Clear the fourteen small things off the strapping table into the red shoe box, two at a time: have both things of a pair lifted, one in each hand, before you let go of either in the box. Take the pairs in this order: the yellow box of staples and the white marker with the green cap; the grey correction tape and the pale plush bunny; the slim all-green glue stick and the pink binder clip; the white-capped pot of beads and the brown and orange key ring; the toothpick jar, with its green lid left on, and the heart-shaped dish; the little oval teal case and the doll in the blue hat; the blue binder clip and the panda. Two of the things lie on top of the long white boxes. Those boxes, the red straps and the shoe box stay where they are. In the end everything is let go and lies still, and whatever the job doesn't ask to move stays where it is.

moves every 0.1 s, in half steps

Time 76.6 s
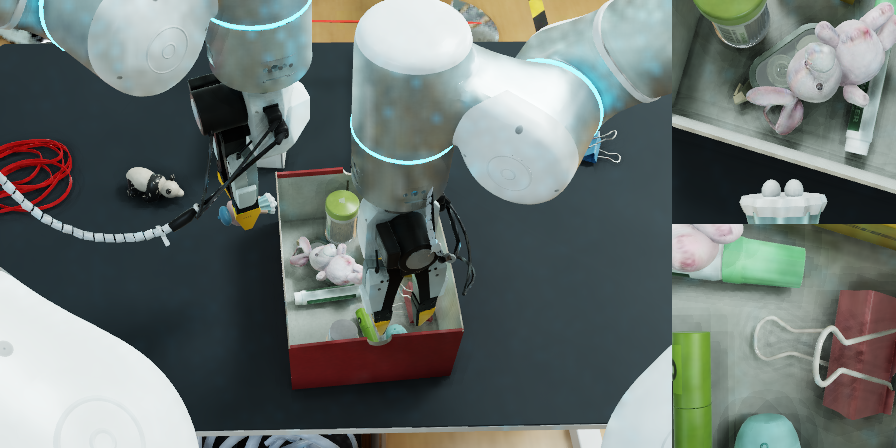C552 R522701369500600500596500528037e600544354 L476675390500600501539500408032e400538331

R500388509
R520386538503490504540
R542396560503482504540
R567434581502484501527
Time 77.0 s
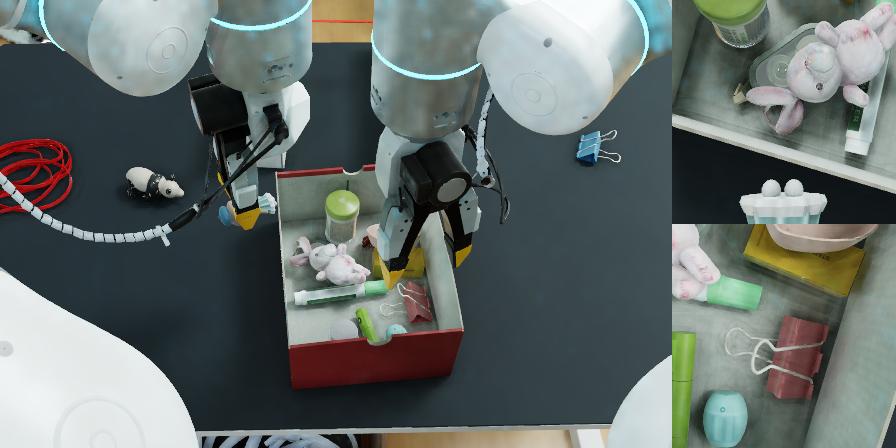C552 R529679376500600499592500540074e612536340 L476675390500600501539500408032e400538331

R577466595504480502508
R587498594502478501500
R589514591500480500500
R589522591500480500500e518524505 L515498490500510500490
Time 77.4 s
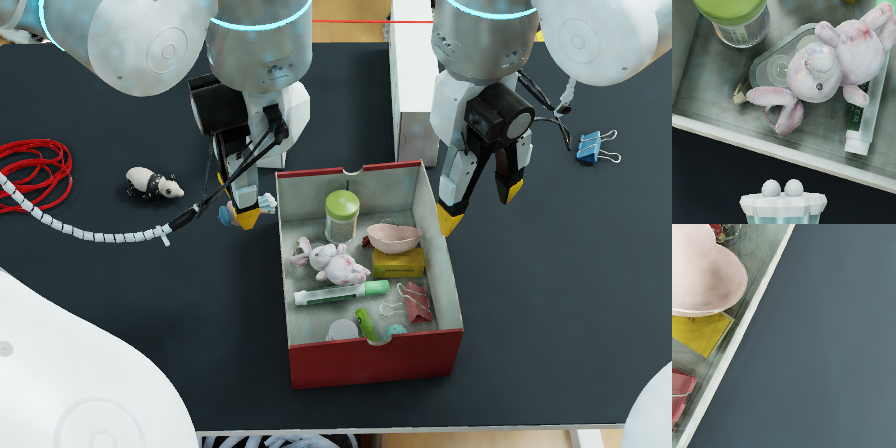C552 R544677393500600500583500555079e619539337 L476675390500600501539500408032e400538331

R588524590500480500500e515526510 L531496481500520500490
R589526588501478498500 L562496463500536500490
R586526589500478500500 L583498450500548500490
R586526589500480500500 L594522442498552499490
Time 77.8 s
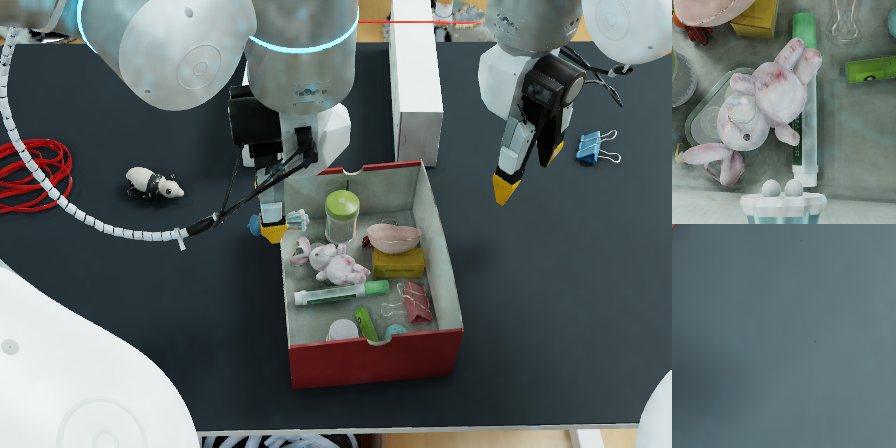C552 R562682411500600500571500571079e623546339 L485674385500600502517502402032e402538334

R588526590500480500500 L592544441497552501490
R588526590500478500500 L566586452497538501490
R587528591500478500500 L546614462496526498490
R588526590500478500500 L511616472495512502490
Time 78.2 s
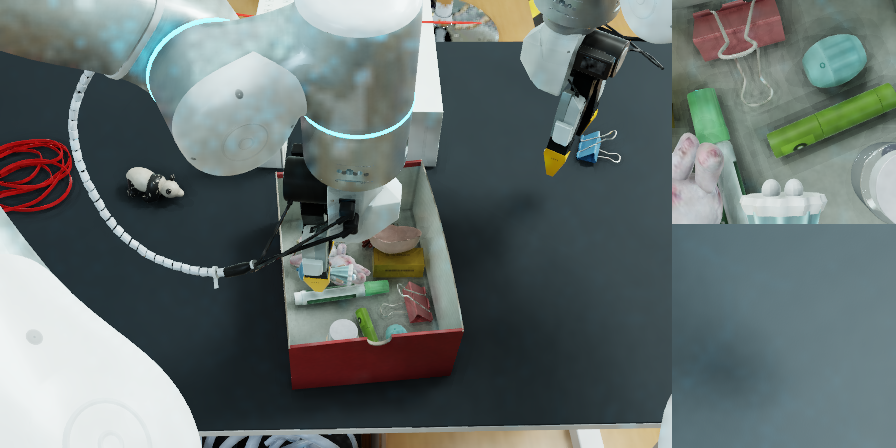C552 R582688432500600500553500585079e626556343 L499690377502600502489503401032e412546349

R588526590500478500500e500540525 L495604484495502504490e554536560
R586526589500480500500e494540527 L490574492e543524542
R586526584501480498500 L492554493
R563520564501486498500 L496526498497500501514
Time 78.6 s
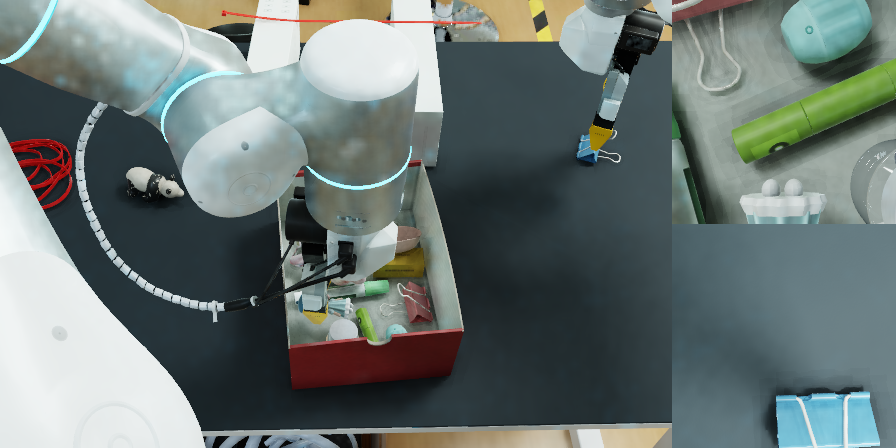C552 R599693449500600500538500592079e626564348 L498703376500600501488501401032e419551356

R544512545500492500500 L496510500497500501511
R520506522 L499502502500500500508
R505502507
hold
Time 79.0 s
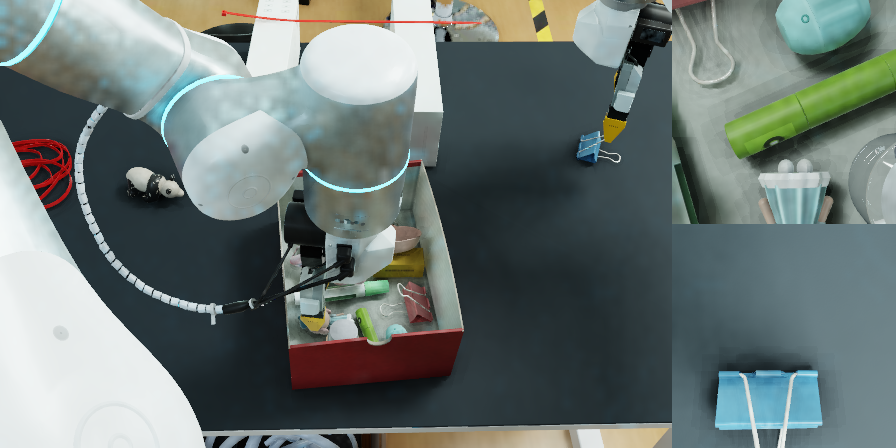C552 R603694453500600500536500593079e626568349 L498704375500600501488501401042e419551357

hold
hold
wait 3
L502480501
L503458499
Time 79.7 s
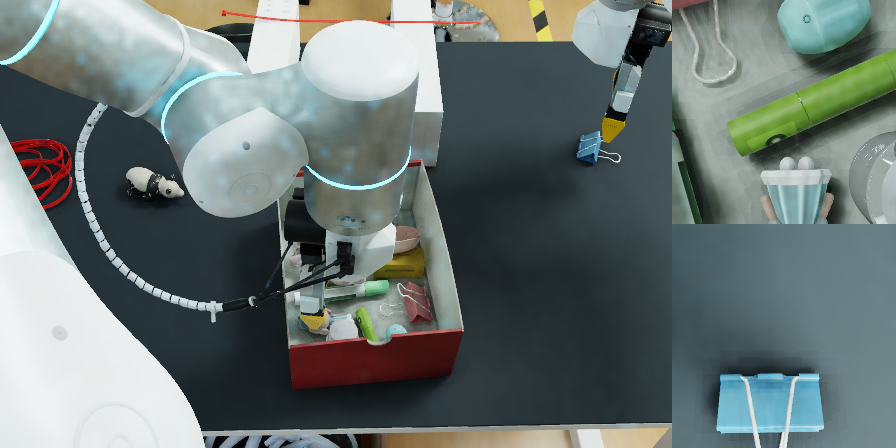C552 R602694453500600500535500593079e626568349 L498702376500600500488500401042e418550355

L503416506
L500384512
L474380538504504497523
L448388561504508497523
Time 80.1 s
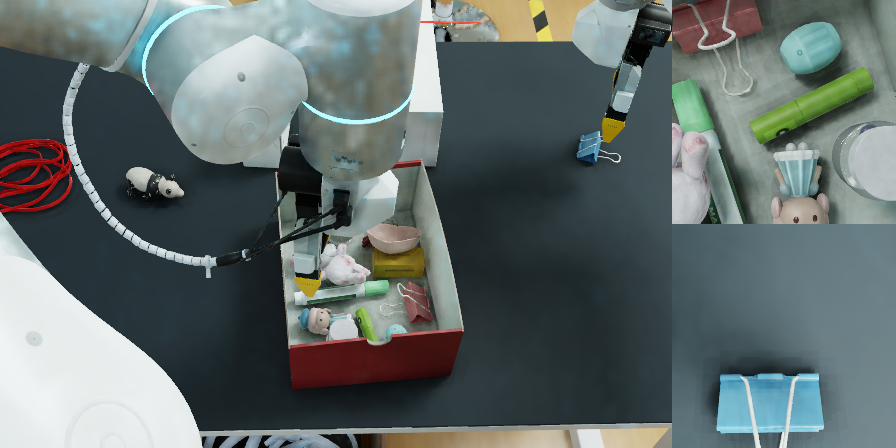C552 R602694453500600500535500593079e626568349 L496683378500600499483498401058e409543344

L415432579503504499511
L399468592505504498500
L383506591502504501500
L385526585502504501500
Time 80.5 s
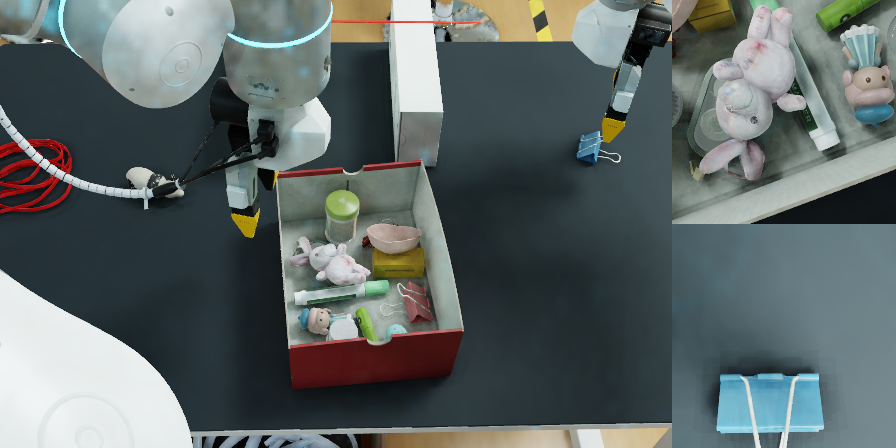C552 R602694453500600500535500593079e626568349 L478678395501600501475501403064e398543334

L386536583501504503500e475518488
L387540579499506502500e480520496
L388542582499506502500
L387544579499504502500
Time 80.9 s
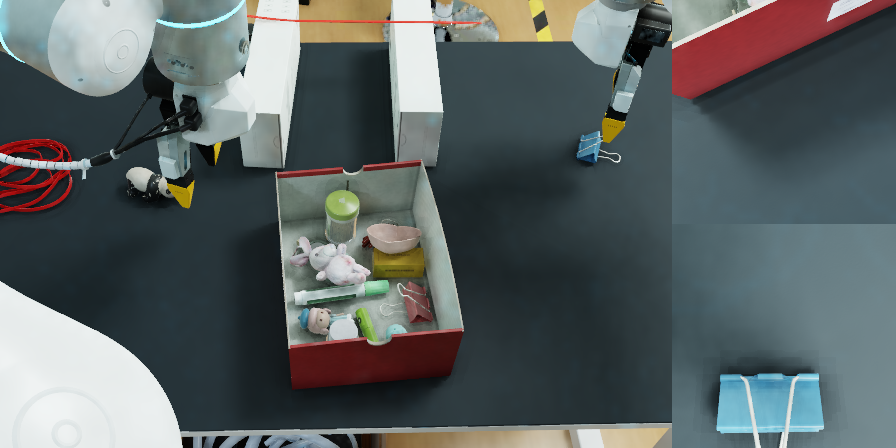C552 R602694453500600500535500593079e626568349 L458686411501600501467501406064e393548333

L390544579499506502500
L391544581499506502500
L393544578499506502500
L396542577500506500500
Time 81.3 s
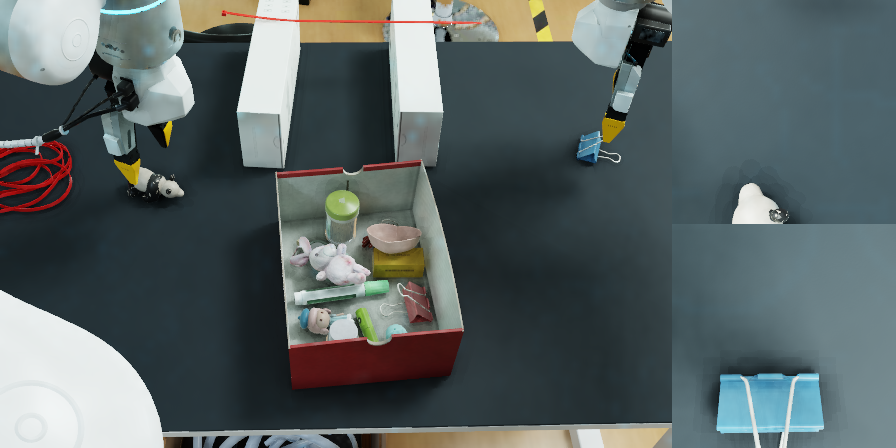C552 R602694453500600500535500593079e626568349 L438694427501600500459501409064e389556335

L418532557500502500500
L436524542501500503500e499518513
L471512520e506506510
L491506504
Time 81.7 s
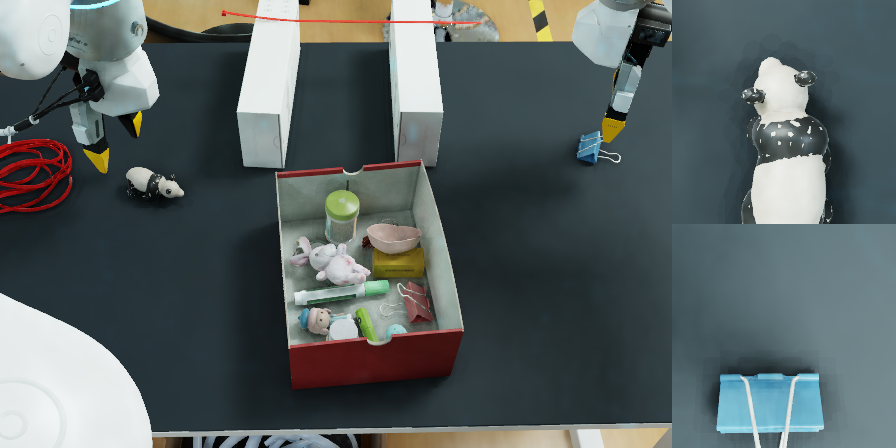C552 R602694453500600500535500593079e626568350 L428697435500600501458501409064e388560336

hold
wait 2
R496520503 L513514493
R493540505 L526528487498498499500
R492562502 L536546481
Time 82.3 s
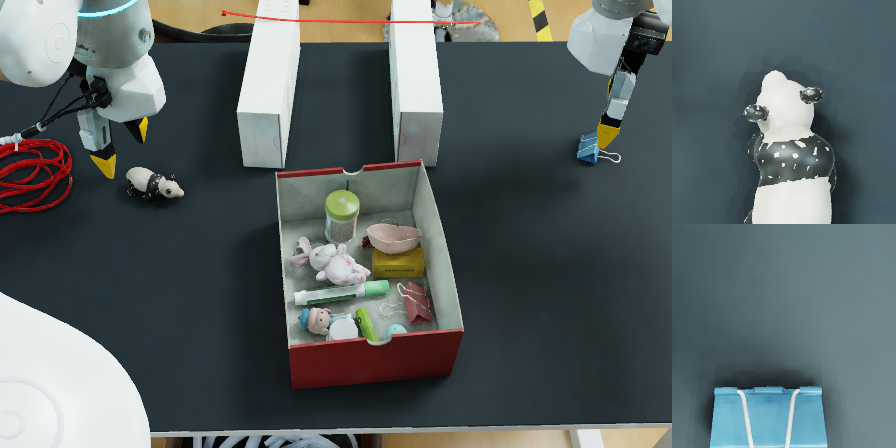C552 R602698453500600500536500593079e626570351 L430699434500600501460501408064e388561338

R494570503 L539558478497500501500
R497558501 L527552481
R502540501 L516542488
R503518504503498499460 L504522497499500502460
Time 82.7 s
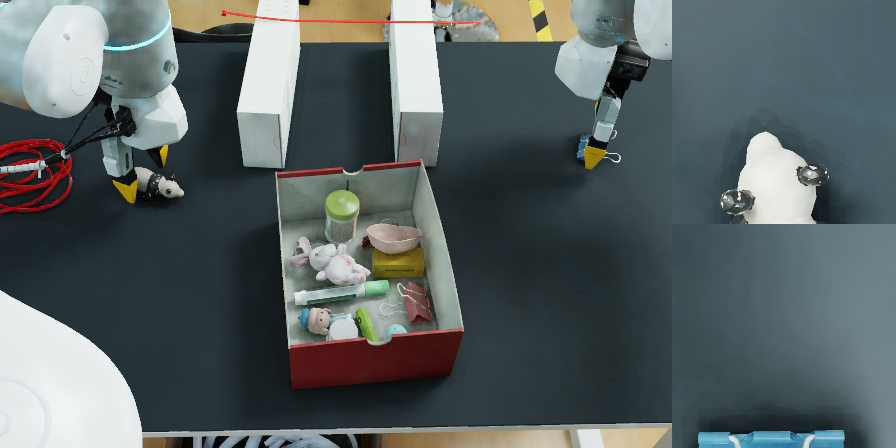C552 R600709454500600500535500594071e624577354 L435709431500600500460500409057e390566342

R504506502501498498460 L497508501499498502460
R500500500500500500460 L499500502500500500460
R501500498500500500460 L497498501500500500466
R501500498500500500460 L497498501500500500466
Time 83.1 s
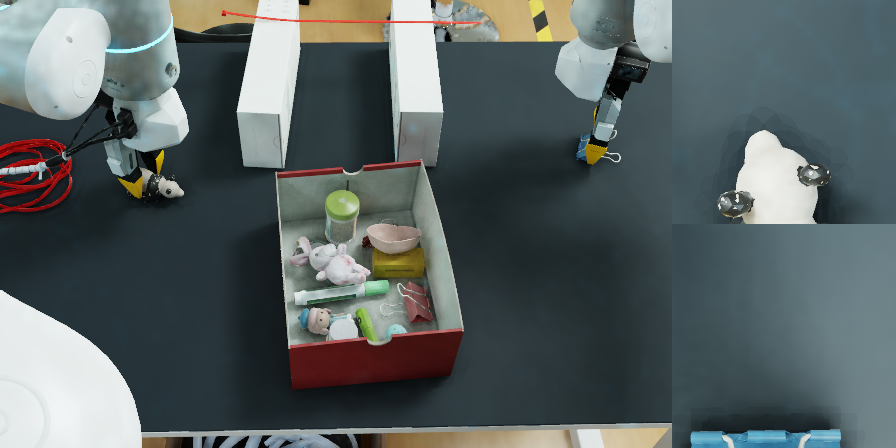C552 R601710454500600500535500594051e624577354 L435710431500600499460499408034e390566343

R500500500500500500460 L498500499500500500466
R500478500 L498486499
R500456500 L500472500
R496414498502498501490 L501444503
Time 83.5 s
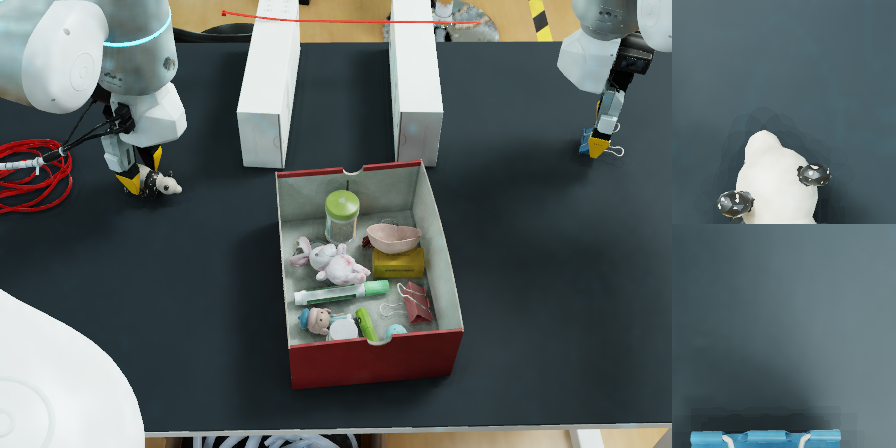C552 R601704454500600500534500594051e625573352 L435706430499600499460499408034e390563341

R491386491502494501490 L502426501
R471384475502480501490 L510408499503498499490
R453396456502468501490 L518398492503496499490
R432428433500458500490 L537402479504492497490
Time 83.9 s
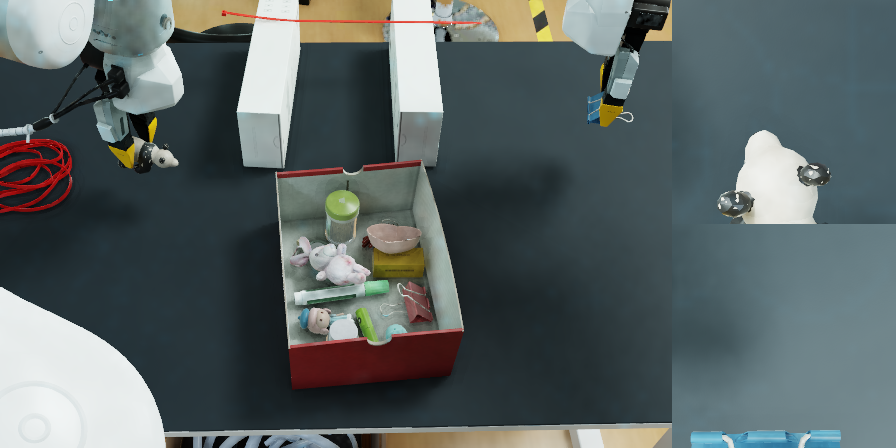C552 R595683447500600501517499598051e627559344 L437690429499600499463499407034e391554335

R424450422500452500490e512442449 L547410469504490497490
R420476413499448502490e512454454 L560428453501490498490e519442469
R422488414500448500490 L569442445500490500490e524446477
R423496412498448499490 L575462439500490500490
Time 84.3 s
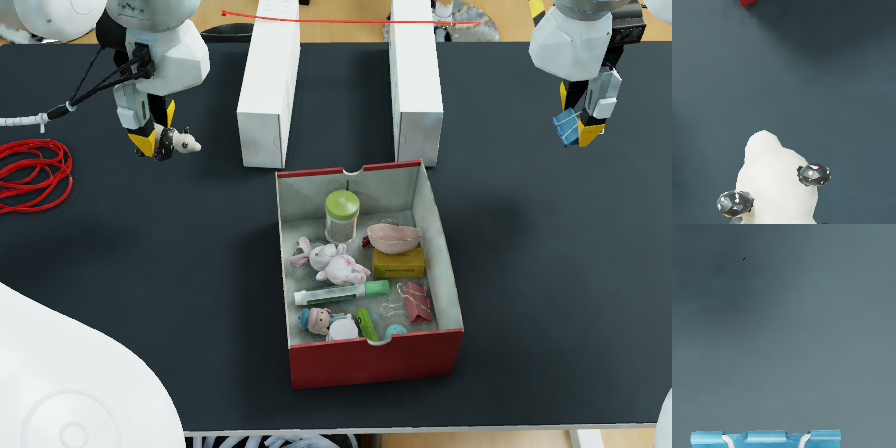C552 R579679431501600500479500598051e630551335 L448677420500600500472500404034e394544330

R419496414500446500490 L581472435501488498490
R419496414500448500490 L582484434500488500490
R421498411500448500490 L583490432500488500490
R421498415500446500490 L583496432500490500490
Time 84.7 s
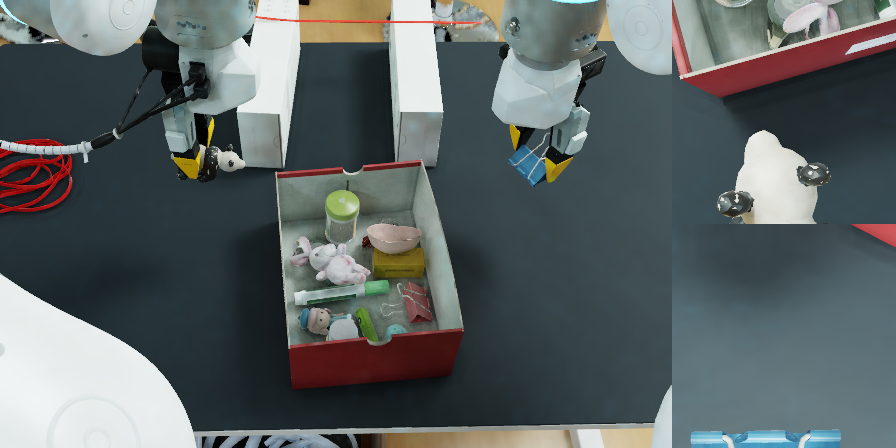C552 R563679414501600500443500582051e632548330 L463674407500600500485500401034e398538330

R422498414499448502490 L582500431498490499490
R421496415499448502490 L577502435498490499490
R421498415500448500490e496486491 L571502441500492500490
R419498414500448500490e493486496 L555500455500496500490e531482510
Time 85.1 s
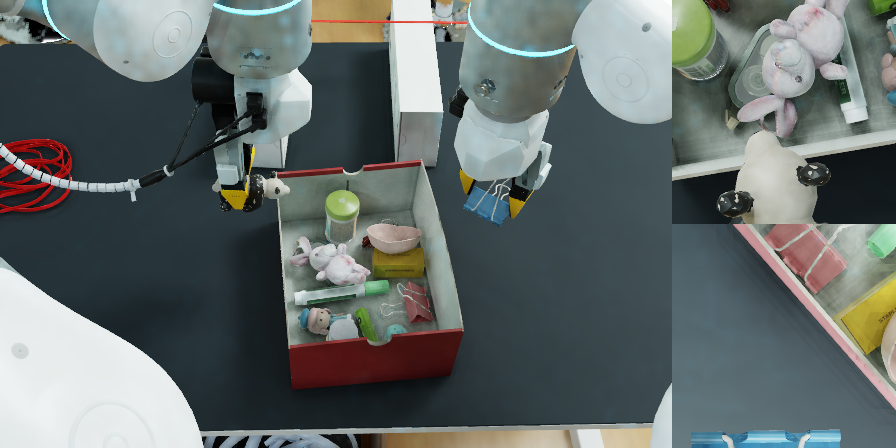C552 R548679397500600500416500554051e633547328 L476674396500600500494500400034e403535332

R423498412500446500490 L539500467498498499490
R422498414500446500490 L520500481
R422498414500448500490 L508500493
R421504415500448500490 L504502497
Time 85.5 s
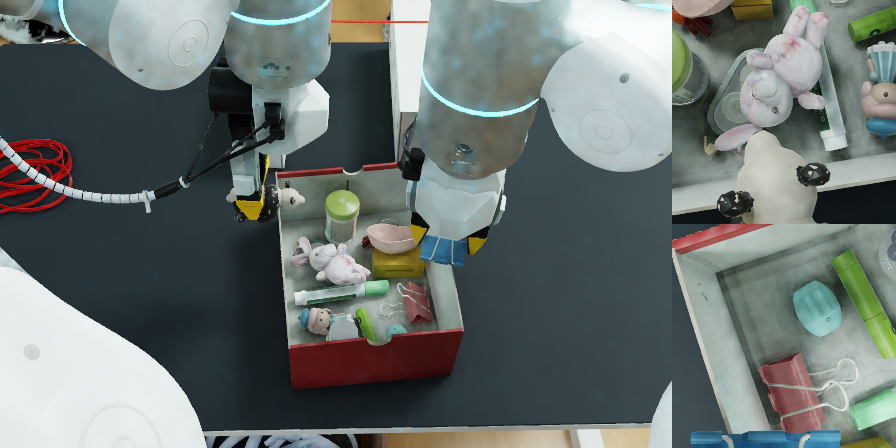C552 R532678381500600501402500518051e632547330 L480674393500600499495499400034e406534332

R422510414500446500490
R439548420498456499490
R455582432498466499490
R483598452498480499490
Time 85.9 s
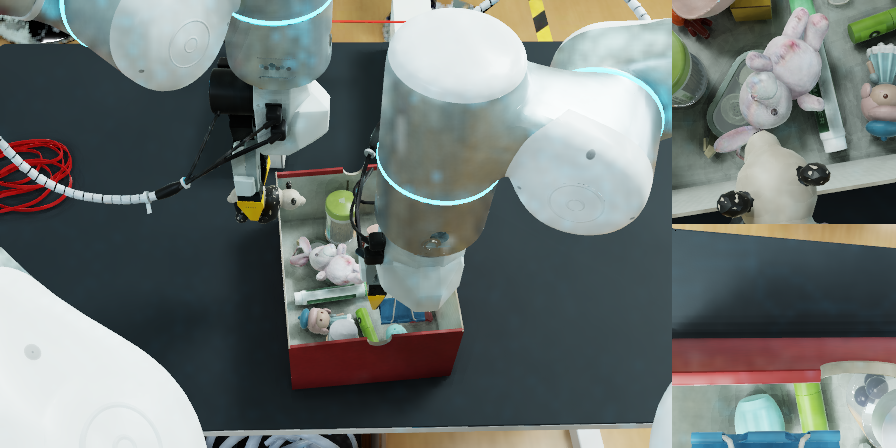C552 R521689367500600502401500489051e626551339 L480674393500600499495499400034e406534333

R502594476497494501490
R509570491e468518542
R510550494e471510532
R506524497499500497514
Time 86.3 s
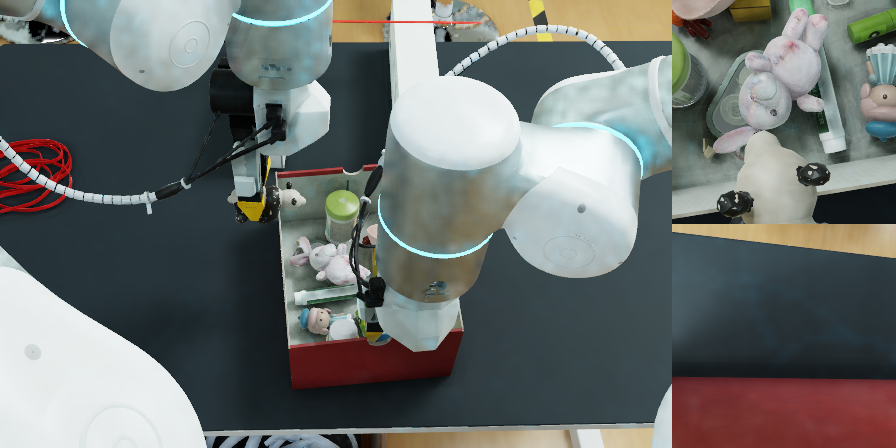C552 R521701365499600501401499487051e621555347 L480674393500600499495499400034e406534333

R505510498499500497510
R501502503500500500507
hold
hold
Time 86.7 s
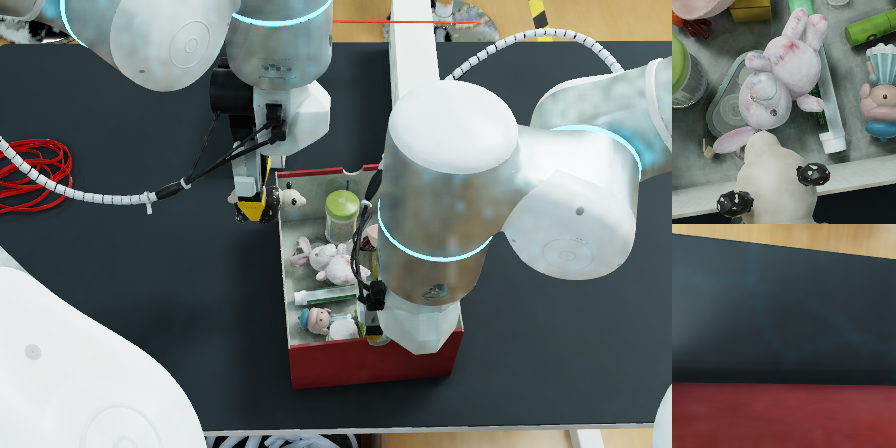C552 R522702365500600500401500487061e621555347 L480674393500600499495499400034e406534333

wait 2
R499478502
R496458503
R499418506
R503390506
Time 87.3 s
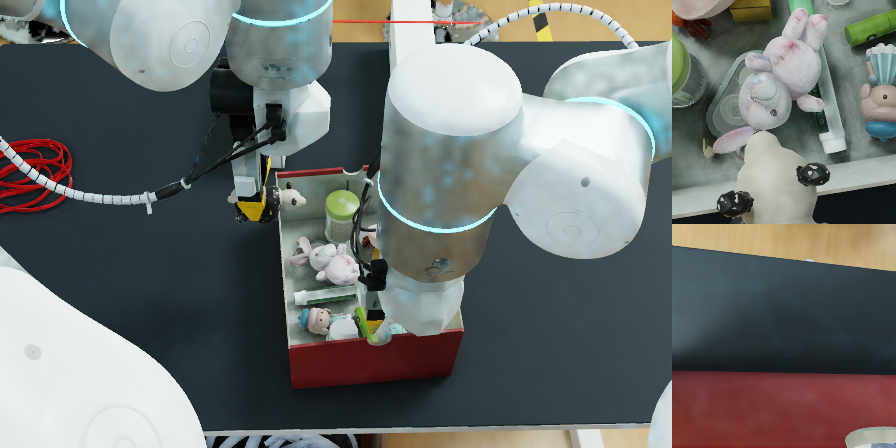C552 R522694365501600499401501487061e624551342 L480674393500600499495499400034e406534333

R535384510504502502525
R568394510504500500525
R606426506503504499512 L519500486502498501490
R622450503 L539500471502494501490
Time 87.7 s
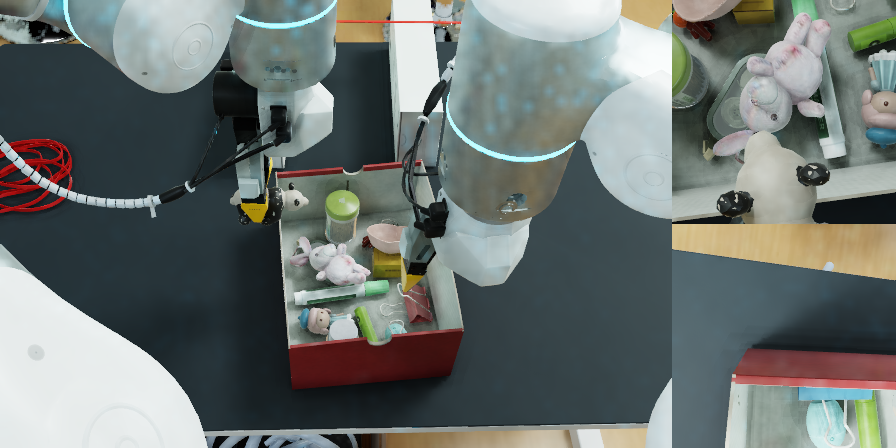C552 R537673367500600500401500485085e638542311 L482674392500600500498500400034e408533334

R630476496500506500500 L574504445500490500490
R629490494500506500500 L597510428500486500490
R601496494500506500500 L590552429498492499490
R571498496502506501500 L572590439498496499490
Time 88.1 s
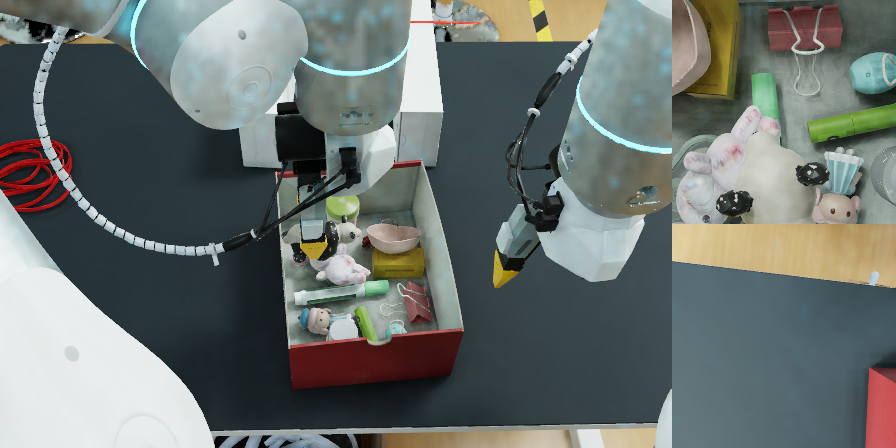C552 R559671366501600500401501486085e645543283 L498679381501600502510502401034e417534341

R533500498 L530610457
R512500495e497494485 L504610477495504502490e524572573
Re496492500 L489584491e500564553
R500502496 L495558497
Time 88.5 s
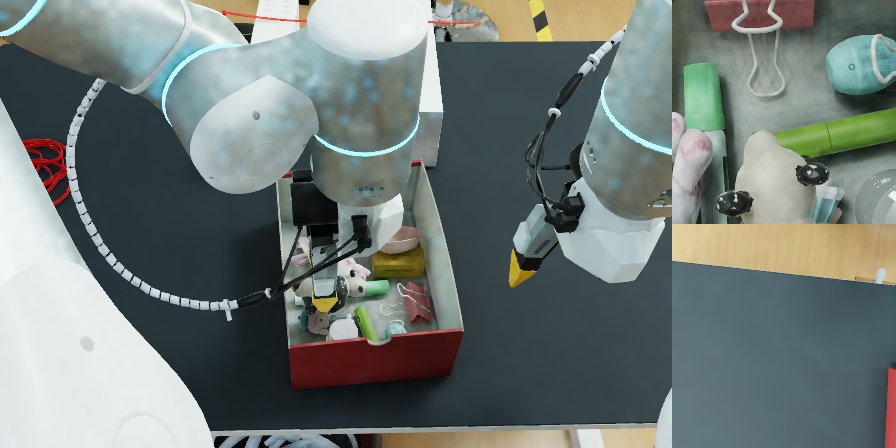C552 R562671366500600501401500487085e645543279 L500697376500600500510500400034e423543353

L498528499499500502514
L499510502499500502513
L501502503500500500510e487512502
L500500504e486510501
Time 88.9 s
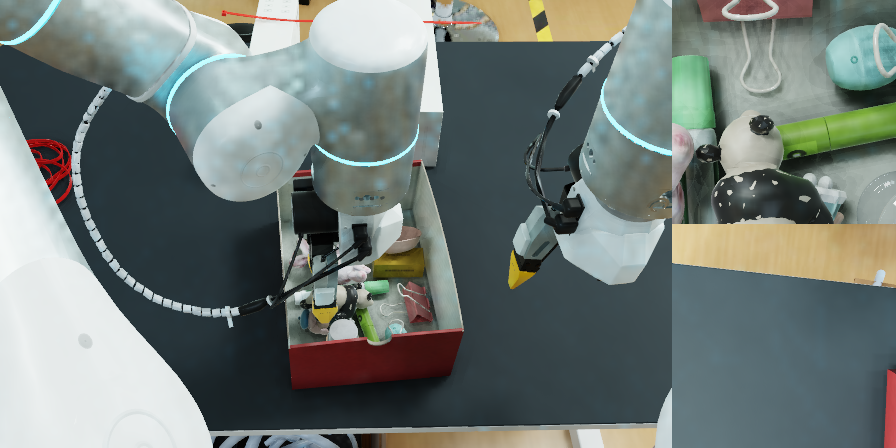C552 R562671366500600501401500487085e645543279 L500699376500600499510499401046e423546355

L500500504
L498500504
hold
hold
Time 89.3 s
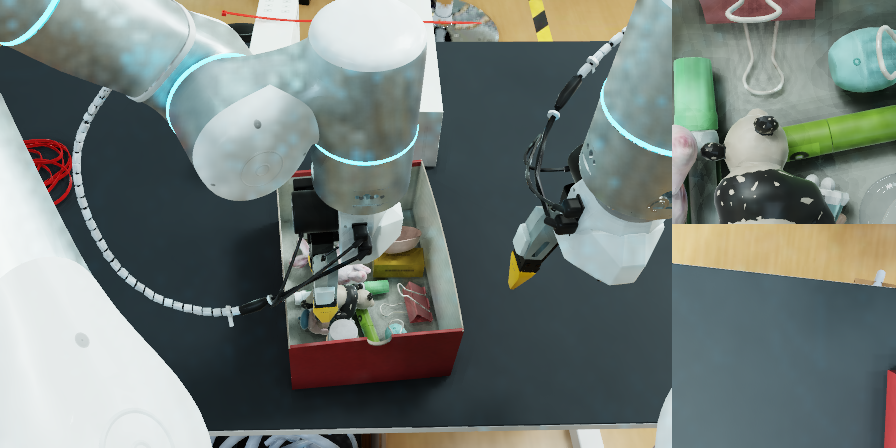C552 R562671366500600501401500487085e645543278 L500699376500600499510499401046e422546355

hold
hold
L502478501
L504456502
L503412504
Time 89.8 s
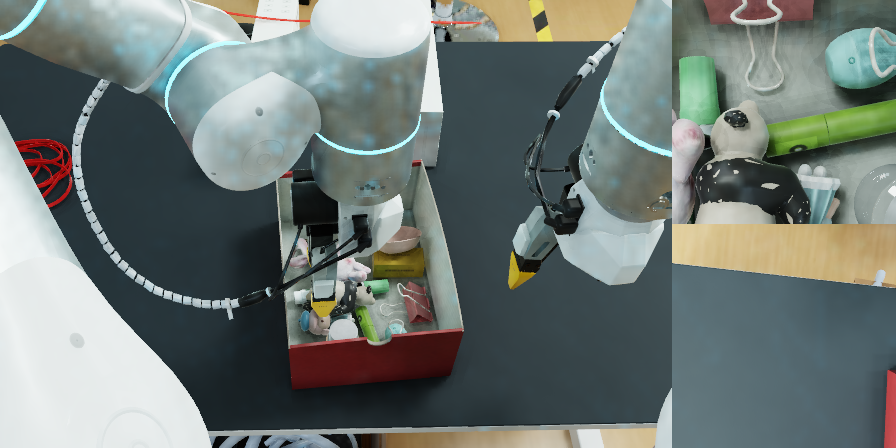C552 R562671366500600501401500487085e645543278 L499694376499600498510498401046e419544351

L495380504
L456378510505500496525
L416392511506498497525
L377430503504494500512
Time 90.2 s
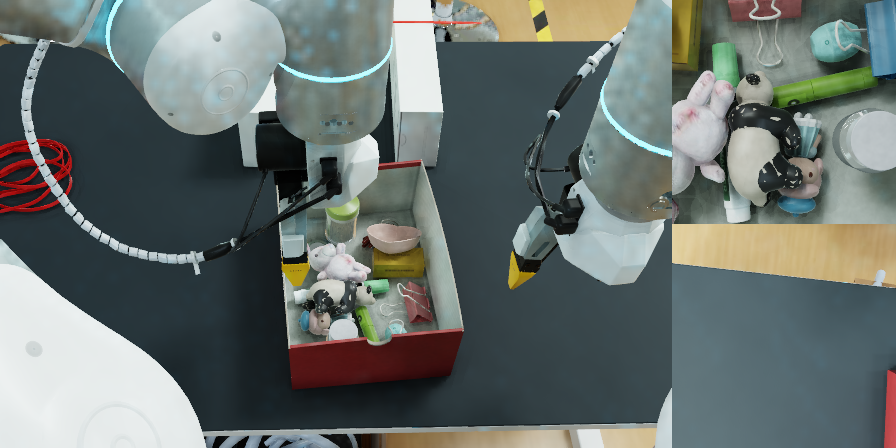C552 R562671366500600501401500487085e645543278 L492676376500600498508498400069e407536336

L360460500503494499500
L352482496500494500500
L349492496502492501500
L353496494502492501500
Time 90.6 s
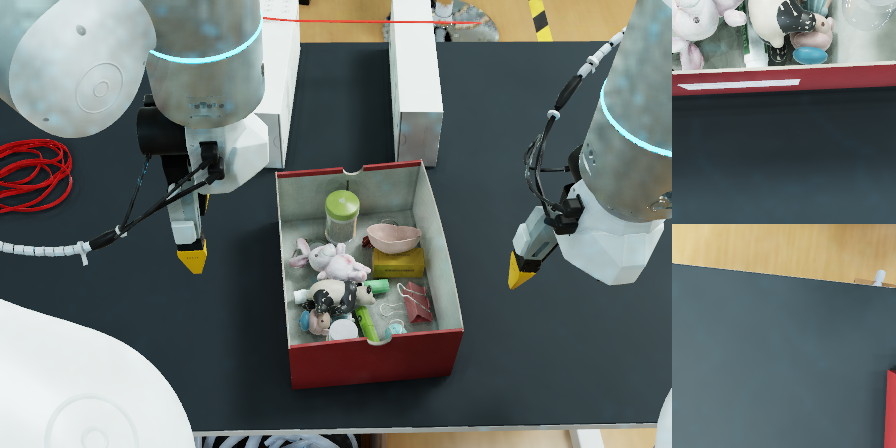C552 R562671366500600501401500487085e645543278 L462671377500600500507500400070e391534311

L356498491500492500500e459496384
L388496493500492500500e475496409
L416496495500492500500
L457496499
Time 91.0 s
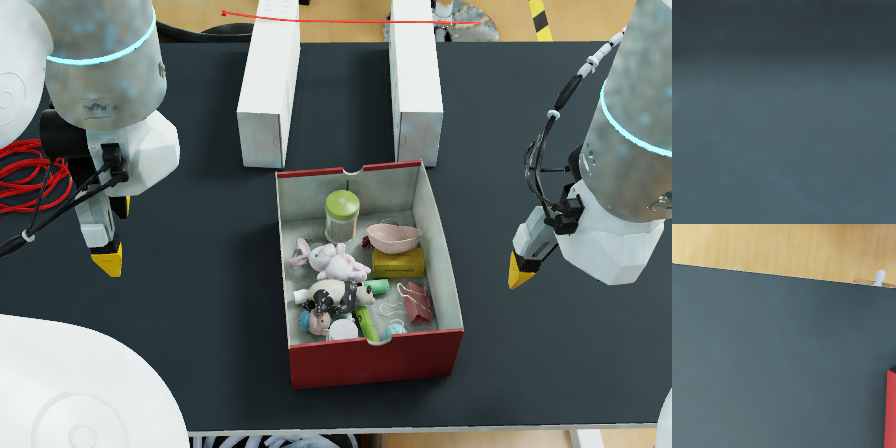C552 R562671366500600501401500487085e645543278 L444671375500600499508499400070e385534296

L484498500
hold
hold
hold
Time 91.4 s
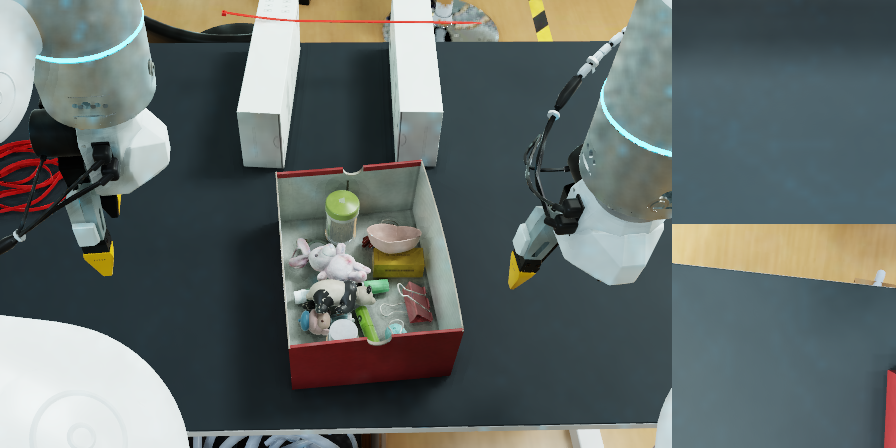C552 R562671366500600501401500487085e645543278 L442671375500600499510499400070e385534294

hold
hold
hold
hold
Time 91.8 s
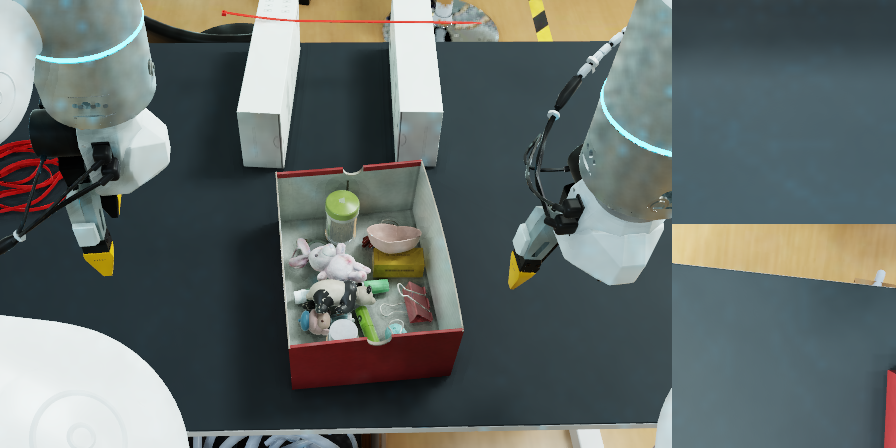C552 R562671366500600501401500487085e645543278 L442671375500600499510499400070e385534294

hold
hold
hold
hold
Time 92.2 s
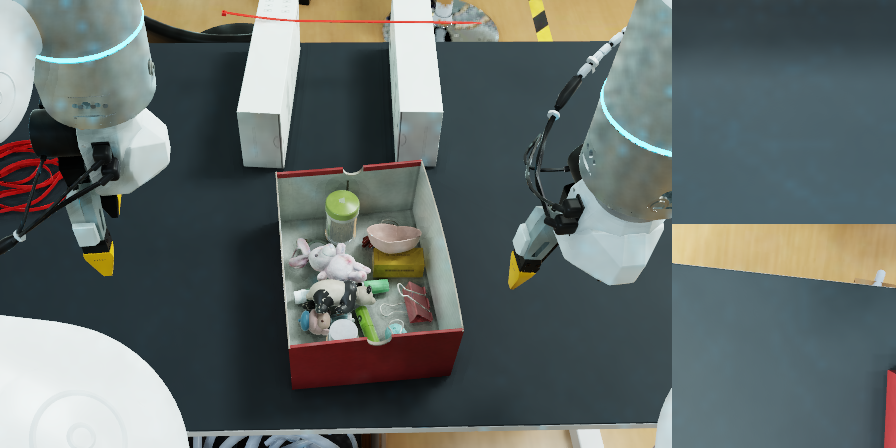C552 R562671366500600501401500487085e645543278 L442671375500600500510499400070e385534294

hold
hold
hold
hold
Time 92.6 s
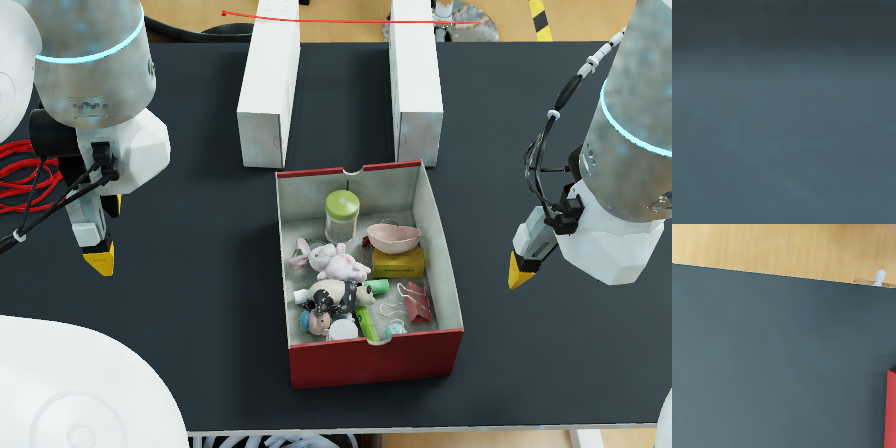C552 R562671366500600501401500487085e645543278 L442671375500600500510500400070e385534294

done
